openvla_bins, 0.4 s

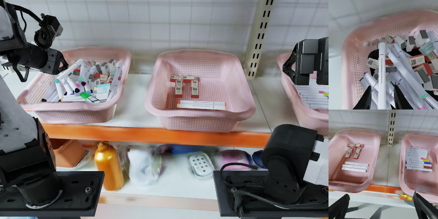R 261 -74 392, -1 -11 99, 100 -1 1, 92. L -310 -133 672, 18 0 98, 95 26 -18, 31. Camera 425, -2 -78 -62

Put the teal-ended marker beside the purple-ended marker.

128 128 128 128 128 128 255 133 135 154 117 125 124 87
